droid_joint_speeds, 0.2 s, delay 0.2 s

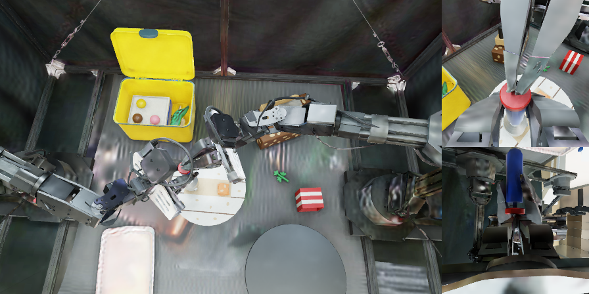R joints -14 0 15 77 35 -91, 3 61 285, -38 86 -35, -91 -41 -1, 0. L joints -22 -8 29 -115 -58 85, 9 57 233, 56 -64 -53, -76 -65 -1, 22. Camera -189 -24 871, 37 2 -93, 6 -100 0

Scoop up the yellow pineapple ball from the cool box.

[0.00, -0.10, -0.30, -0.55, 0.12, 0.70, 0.99, 0.00, -0.01, -0.01, 0.02, 0.00, 0.00, 0.90]
